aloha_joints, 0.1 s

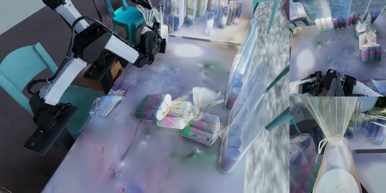R joints 59 149 97 42 -30 -4, 269 411 69, 1 99 -13, 100 -1 -1, 38. L joints 18 65 83 -65 21 20, 285 230 316, 71 -14 -69, -18 -98 1, 0. Camera 540 -419 606, -29 60 -75, 93 36 -8
[0.307, 1.133, 1.444, -1.139, 0.362, 0.347, 0.00, 1.028, 2.595, 1.699, 0.735, -0.524, -0.074, 0.41]

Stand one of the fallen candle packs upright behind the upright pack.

[0.307, 1.133, 1.444, -1.139, 0.362, 0.348, 0.00, 1.035, 2.617, 1.710, 0.736, -0.526, -0.073, 0.39]
